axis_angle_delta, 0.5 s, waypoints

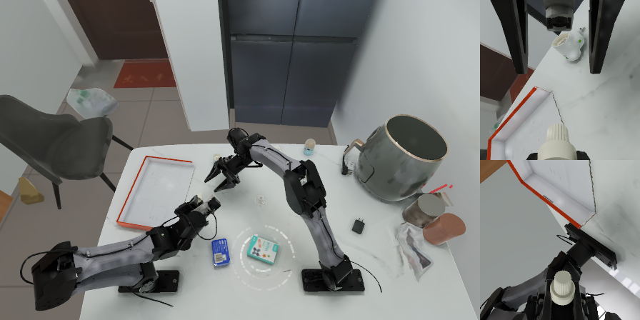R 301 98 149, -45 78 -42, -36 -59 -72, 51. L 241 147 141, 91 -11 -39, -38 -58 -72, 24. Camera -166 -24 980, 57 2 -82, 0 -100 -3

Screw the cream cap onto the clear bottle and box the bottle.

right position: -0.6 2.1 -0.7; rotation: 0.28 -0.17 -0.94 1.0; gripper: 5.0
left rotation: 0.91 -0.19 -0.38 0.1; gripper: 0.0
